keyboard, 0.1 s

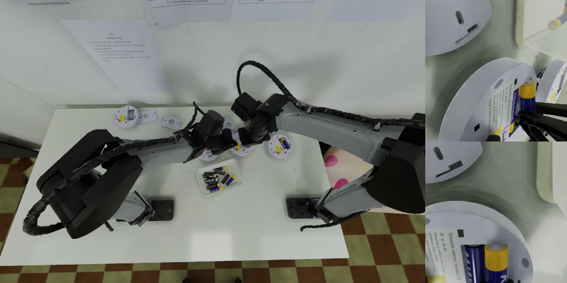R 148 576 204, 0 100 2, 98 0 21, 13. L 94 578 198, 75 64 15, 62 -76 18, 0. Camera 627, 1 94 34, 100 -1 0

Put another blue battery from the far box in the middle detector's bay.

R> z15
